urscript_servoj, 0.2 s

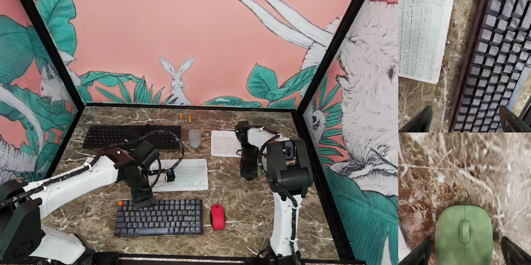R joints 12 121 84 -57 12 110, 374 -266 18, -3 -21 -98, -99 15 0, 84. L joints -41 83 58 -55 6 34, 210 123 107, 6 -19 -98, -95 -32 1, 81. Camera -126 -44 869, 63 0 -77, 3 -100 2
servoj([0.2037, 2.1095, 1.4730, -0.9870, 0.2027, 1.9209]) # right
rq_move(18) # right
servoj([-0.7105, 1.4542, 1.0107, -0.9597, 0.1107, 0.5875]) # left
rq_move(28) # left

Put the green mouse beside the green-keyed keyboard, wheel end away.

rq_move(131) # right
